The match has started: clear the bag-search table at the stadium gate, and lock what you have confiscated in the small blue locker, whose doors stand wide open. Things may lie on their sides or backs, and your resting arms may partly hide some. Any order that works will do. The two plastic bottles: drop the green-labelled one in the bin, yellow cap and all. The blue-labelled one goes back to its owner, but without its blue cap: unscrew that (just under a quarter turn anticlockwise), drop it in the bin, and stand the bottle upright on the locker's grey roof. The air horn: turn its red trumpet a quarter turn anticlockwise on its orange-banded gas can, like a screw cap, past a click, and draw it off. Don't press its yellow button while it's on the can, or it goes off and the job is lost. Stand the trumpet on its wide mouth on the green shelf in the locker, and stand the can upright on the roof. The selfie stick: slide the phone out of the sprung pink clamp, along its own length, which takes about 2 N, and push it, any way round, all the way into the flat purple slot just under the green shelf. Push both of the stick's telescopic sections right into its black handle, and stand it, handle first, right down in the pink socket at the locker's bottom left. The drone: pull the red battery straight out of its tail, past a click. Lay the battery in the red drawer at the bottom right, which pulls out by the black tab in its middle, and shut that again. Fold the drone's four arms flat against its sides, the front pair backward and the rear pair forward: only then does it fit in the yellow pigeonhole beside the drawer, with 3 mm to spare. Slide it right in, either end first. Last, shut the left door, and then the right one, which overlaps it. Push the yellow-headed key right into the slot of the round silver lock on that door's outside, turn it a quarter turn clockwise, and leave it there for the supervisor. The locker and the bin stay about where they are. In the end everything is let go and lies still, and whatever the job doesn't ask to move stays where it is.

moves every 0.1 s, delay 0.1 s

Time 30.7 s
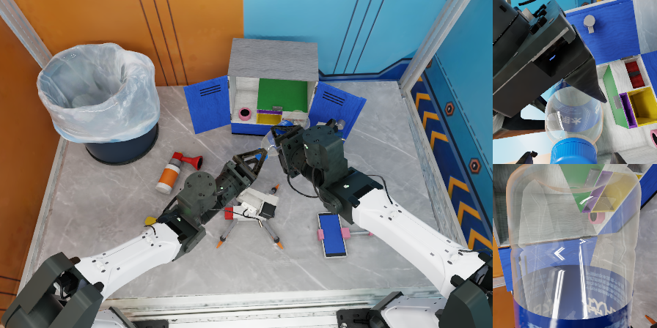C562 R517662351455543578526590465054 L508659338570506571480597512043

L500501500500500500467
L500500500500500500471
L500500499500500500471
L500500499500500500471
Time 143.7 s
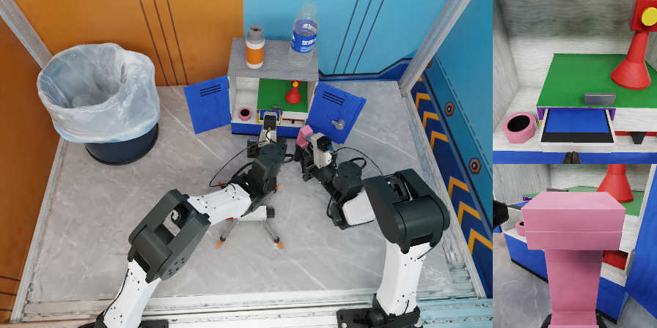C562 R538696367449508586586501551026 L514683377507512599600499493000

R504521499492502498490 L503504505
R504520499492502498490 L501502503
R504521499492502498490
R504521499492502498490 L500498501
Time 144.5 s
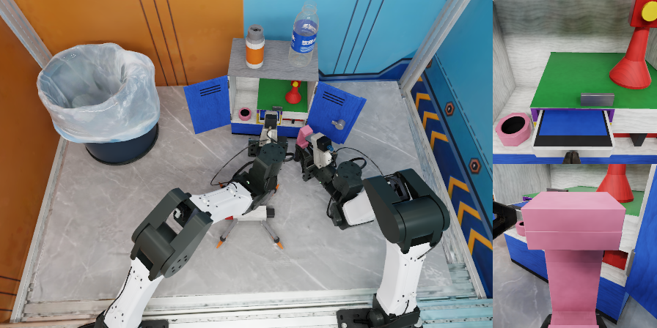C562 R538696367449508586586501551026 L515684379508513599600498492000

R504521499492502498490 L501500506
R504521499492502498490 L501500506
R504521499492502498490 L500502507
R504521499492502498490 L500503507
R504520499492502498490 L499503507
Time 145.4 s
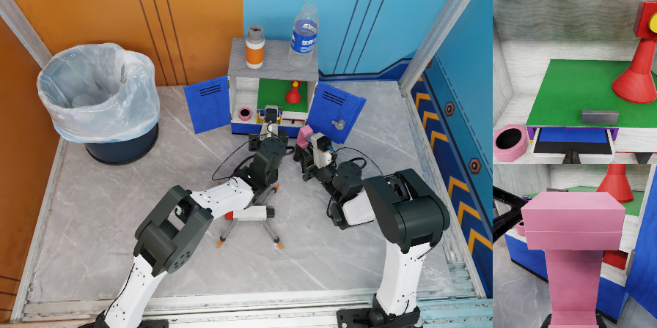C562 R538696367449508586586501551026 L515683383507511599600497493000

R504520499492502498490 L500504507
R504520499492502498490 L500504506
R504521499492502498490 L500505507
R504521499492502498490 L499505508
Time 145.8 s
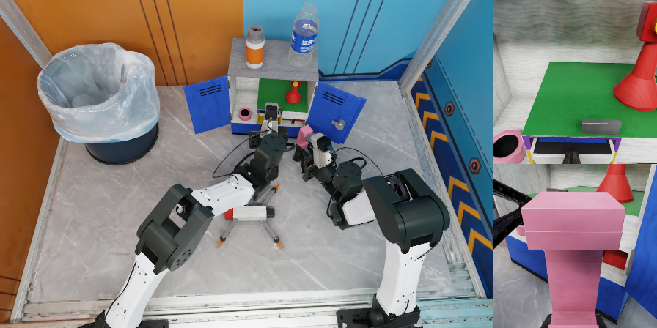C562 R538696367449508586586501551026 L515683385507512599600497493000

R504520499492502498490 L500504507
R504521499492502498490 L499504506
R504520499492502498490 L499504505
R504520499492502498490 L500504505
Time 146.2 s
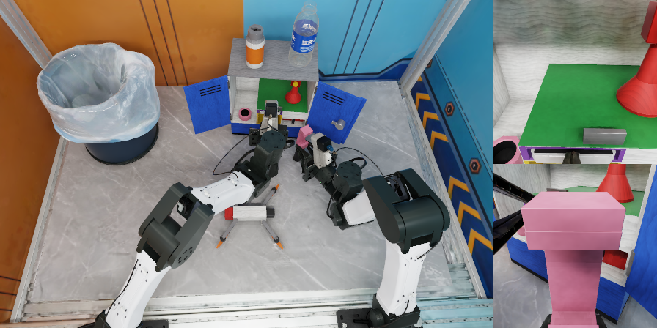C562 R538696367449508586586501551026 L515683387507512599600498493000

R504521499492502498490 L500504506
R504521499492502498490 L500500500500500500500
R504521499492502498490
R504521499492502498490 L500500499
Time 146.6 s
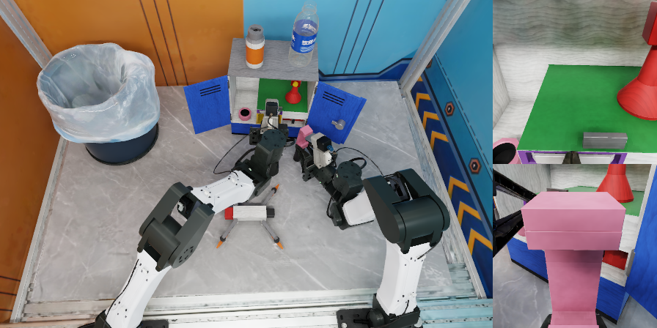C562 R538696367449508586586501551026 L515683387507512599600498493000

R504520499492502498490
R504520499492502498490 L500501495
R504521499492502498490 L500502491
R504521499492502498490 L500502489500501501500
R504520499492502498490 L500502488
R504520499492502498490 L499498488
R504520499492502498490 L500493487
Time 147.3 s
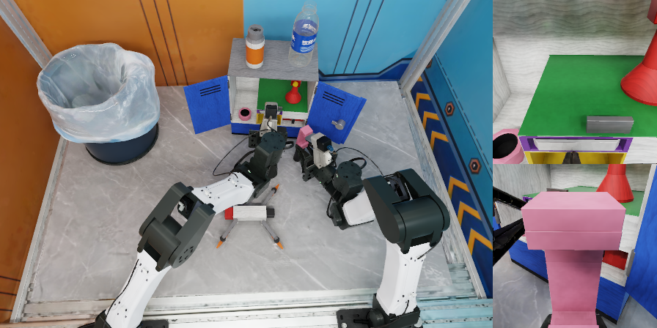C562 R538696367449508586586501551026 L515686387507514599600500493000

R504521499492502498490 L500491485
R504521499492502498490 L500487486
R504520499492502498490 L500481489503500497500
R504520499492502498490 L500476492504500497500
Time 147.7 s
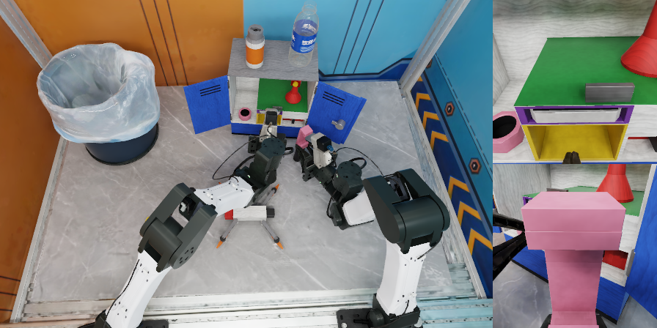C562 R538696367449508586586501551026 L515691384507516598600502492000

R504520499492502498490 L500474493504500496500
R504521499492502498490 L499474493504499496500
R504521499492502498490 L500474493504499496500
R504520499492502498490 L500476494504499496500
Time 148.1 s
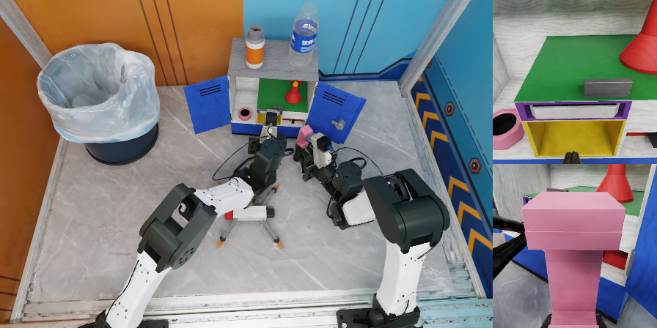C562 R538696367449508586586501551026 L515690383508516598600501492000

R504520499492502498490 L499482497503499497500
R504521499492502498490 L497493499
R504520499492502498490 L497503500
R504521499492502498490 L498508500
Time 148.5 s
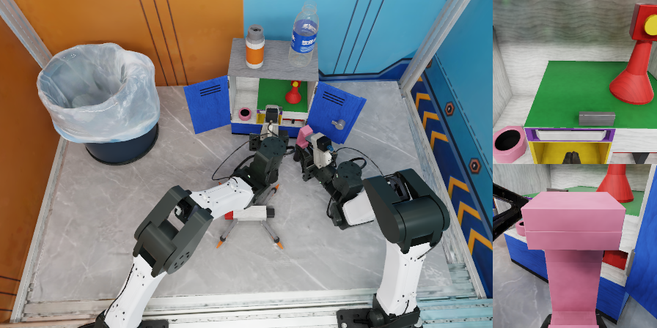C562 R538696367449508586586501551026 L515683382508512599600498492000

R504520499492502498490 L499507501
R504520499492502498490 L499506501
R504520499492502498490 L500506501
R504521499492502498490 L500506501
R504520499492502498490 L500505501
R504521499492502498490 L500505501
R504521499492502498490 L500505501
R504521499492502498490 L500505500
R504521499492502498490 L501505500
R504520499492502498490 L501504500
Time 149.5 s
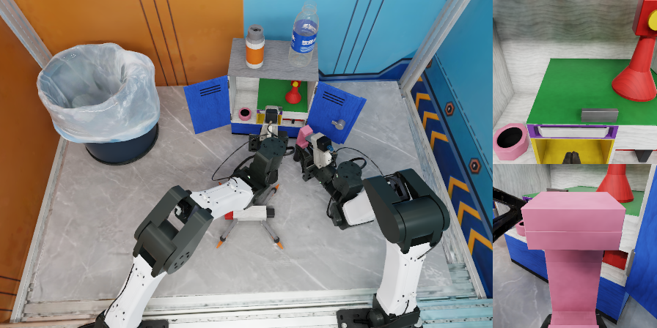C562 R538696367449508586586501551026 L515683382508512599600499493000

R504520499492502498490 L501504500
R504521499492502498490 L500503500
R504521499492502498490 L500503501
R504521499492502498490 L501503500
R504520499492502498490 L501503500
R504520499492502498490 L501503500
R504520499492502498490 L500503501
R504520499492502498490 L501502500
R504520499492502498490 L501502500
R504520499492502498490 L500503504
R504521499492502498490 L498502507
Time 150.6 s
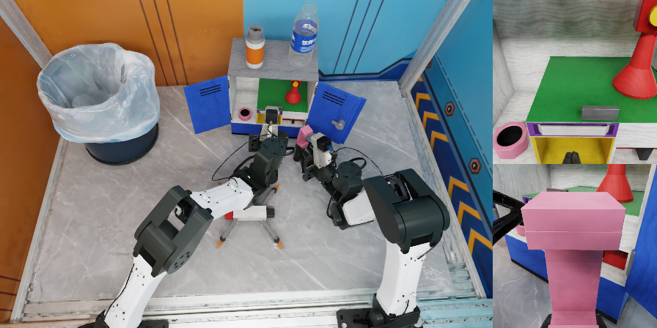C562 R538696367449508586586501551026 L515684382507513599600499493000

R504521499492502498490 L499500507
R504521499492502498490 L501496507
R504520499492502498490 L502492509
R504520499492502498490 L502492510
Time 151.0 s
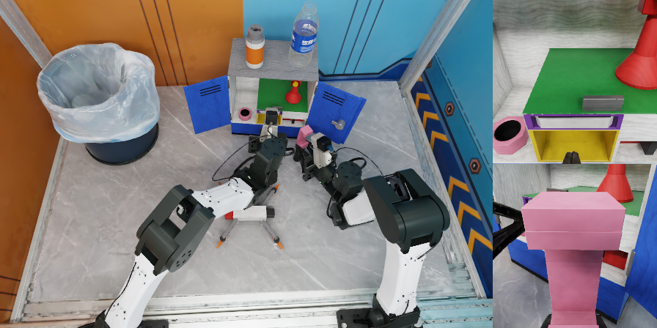C562 R538696367449508586586501551026 L515686383507514599600500493000

R504520499492502498490 L503494510
R504520499492502498490 L502496508
R504521499492502498490 L502496506
R504521499492502498490 L501495504
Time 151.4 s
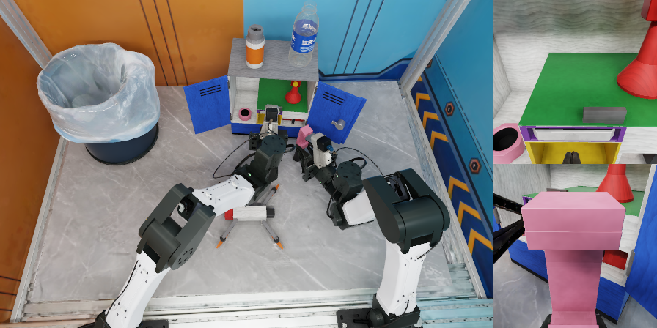C562 R538696367449508586586501551026 L515686385507514599600500493000

R504520499492502498490 L501493503
R504520499492502498490 L501492503
R504521499492502498490 L501492503
R504520499492502498490 L501493503
R504520499492502498490 L501495502
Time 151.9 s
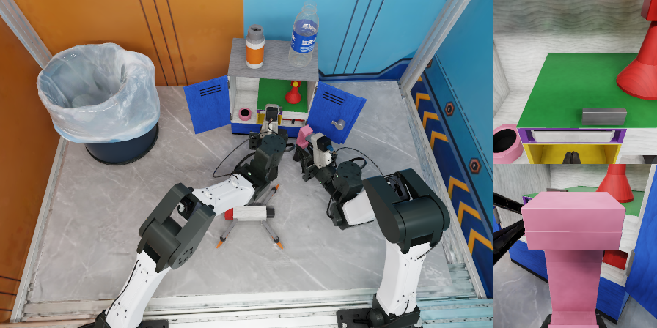C562 R538696367449508586586501551026 L515686385508513599600499492000

R504521499492502498490 L500497501
R504521499492502498490
R504521499492502498490
R504521499492502498490
R504520499492502498490 L500499501
R504520499492502498490 L500499503
R504521499492502498490 L501499505
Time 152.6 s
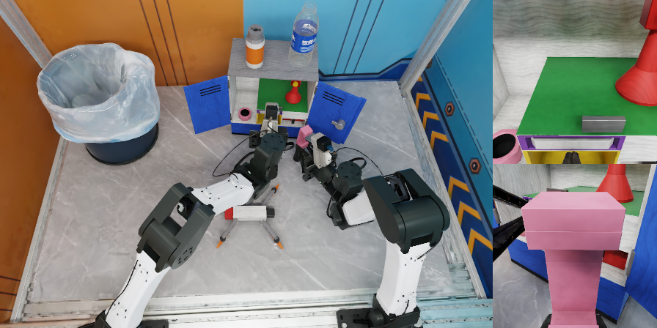C562 R538696367449508586586501551026 L515685386508513599600499492000

R504521499492502498490 L501500506
R504520499492502498490 L501503506
R504521499492502498490 L501506505
R504521499492502498490 L501507506
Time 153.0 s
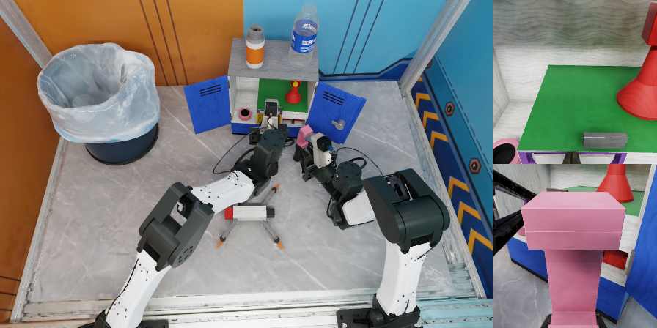C562 R538696367449508586586501551026 L515683387508512599600498493000

R504520499492502498490 L500500500500500500500
R504520499492502498490
R504521499492502498490 L500500499
R504521499492502498490 L499500498
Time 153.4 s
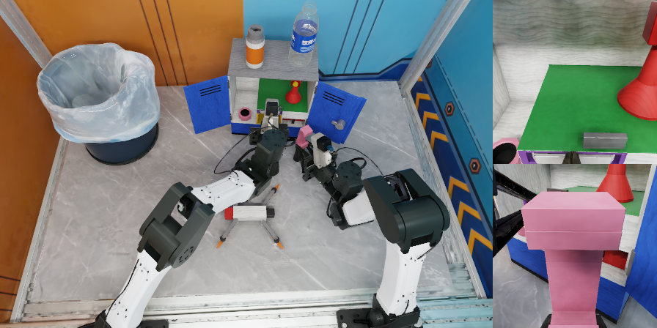C562 R538696367449508586586501551026 L515683387506512599600498494000

R504521499492502498490 L499500498
R504521499492502498490 L498500497
R504520499492502498490 L498500496
R504520499492502498490 L497500495
R504521499492502498490 L498500495
R504521499492502498490 L498499491
R504520499492502498490 L498496488
R504520499492502498490 L499495486
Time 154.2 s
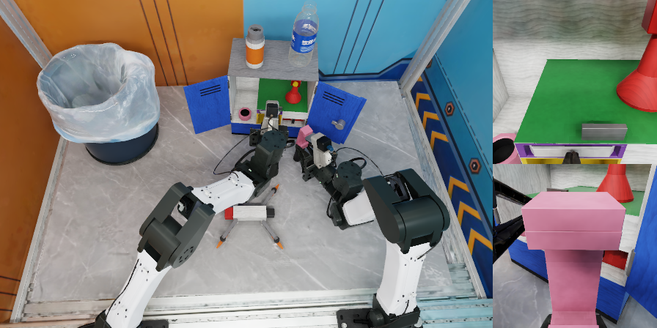C562 R538696367449508586586501551026 L515685387508514599600499492000

R504520499492502498490 L499489488
R504521499492502498490 L498482488503499497500
R504521499492502498490 L499480486504499497500
R504520499492502498490 L498479484504499497500
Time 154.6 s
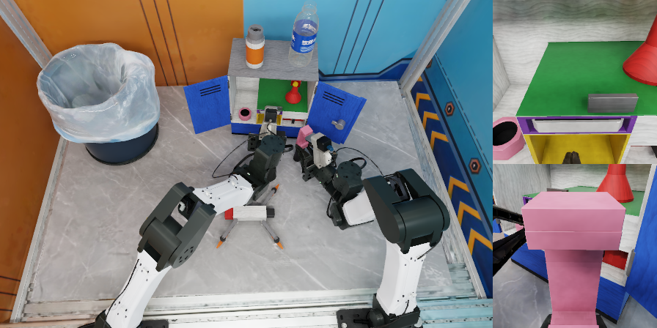C562 R538696367449508586586501551026 L514690385507516598600501492000

R504521499492502498490 L498476486504499496500
R504521499492502498490 L498473489505499496500
R504521499492502498490 L498472492505499496500
R504520499492502498490 L498473493505498496500
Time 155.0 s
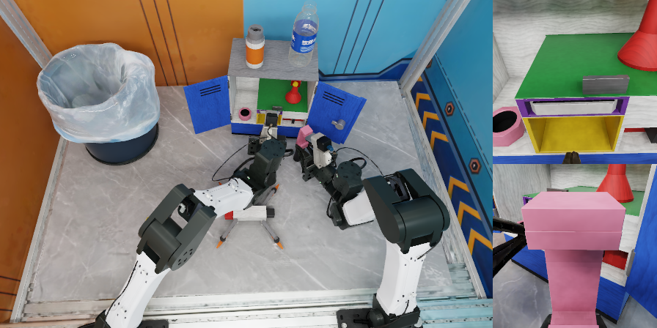C562 R538696367449508586586501551026 L515691383508517598600502491000

R504520499492502498490 L497475493504498496500
R504520499492502498490 L497476493504498496500
R504521499492502498490 L499478495504499496500
R504520499492502498490 L499484497503499497500
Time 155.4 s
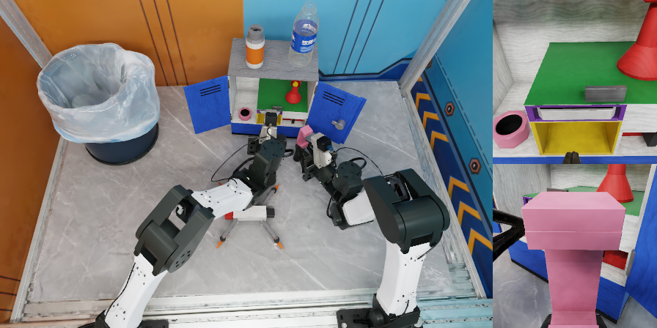C562 R538696367449508586586501551026 L514687382508515599600501492000

R504520499492502498490 L499495499
R504521499492502498490 L499504500
R504521499492502498490 L499508500
R504520499492502498490 L500507500
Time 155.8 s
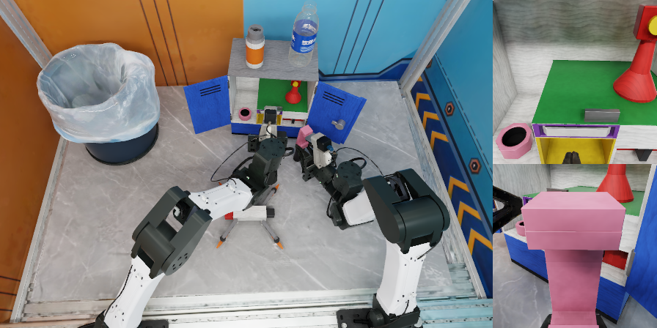C562 R538696367449508586586501551026 L514682381507511599600498493000

R504520499492502498490 L500507500
R504520499492502498490 L500506500
R504521499492502498490 L500505500
R504521499492502498490 L500505500
R504521499492502498490 L501505500
R504520499492502498490 L501505500
R504521499492502498490 L501505500
R504520499492502498490 L500504500
R504521499492502498490 L501504500
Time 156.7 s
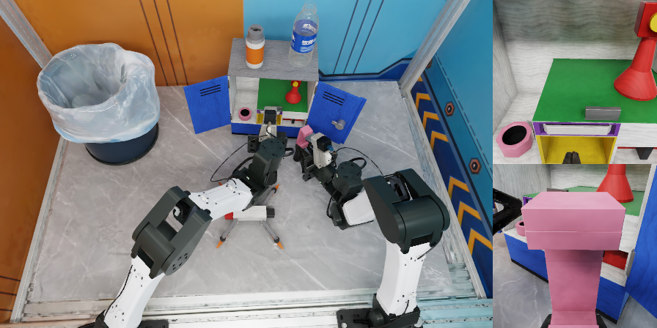C562 R538696367449508586586501551026 L514683381507512599600498493000

R504521499492502498490 L501504500
R504520499492502498490 L501503500
R504520499492502498490 L501503500
R504521499492502498490 L501503501
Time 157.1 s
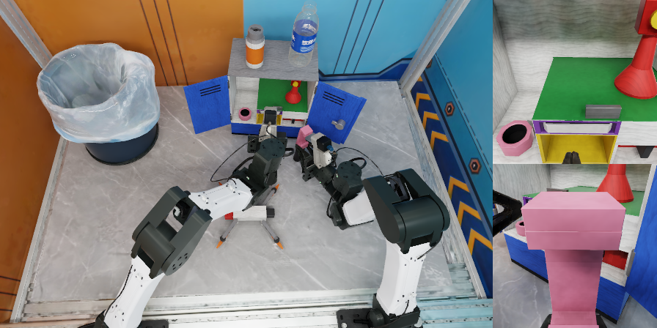C562 R538696367449508586586501551026 L514683381507513599600499493000

R504520499492502498490 L501502500
R504521499492502498490 L501502501
R504520499492502498490 L501502501
R504521499492502498490 L501502500
R504521499492502498490
R504521499492502498490 L500502504
R504520499492502498490 L499503507
R504520499492502498490 L499502507
R504521499492502498490 L501499508
R504521499492502498490 L503495509
R504520499492502498490 L503493511
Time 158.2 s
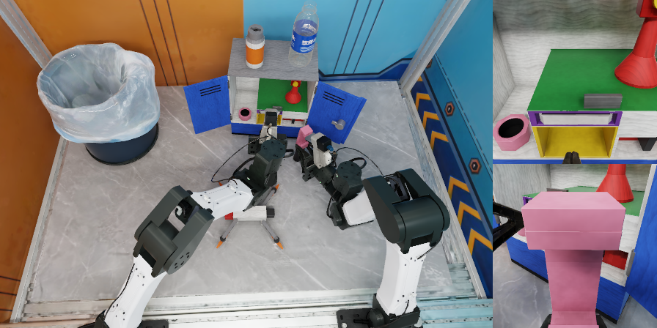C562 R538696367449508586586501551026 L515686381507514599600500493000

R504520499492502498490 L501495511
R504521499492502498490 L500497511
R504520499492502498490 L499498512
R504521499492502498490 L499497510
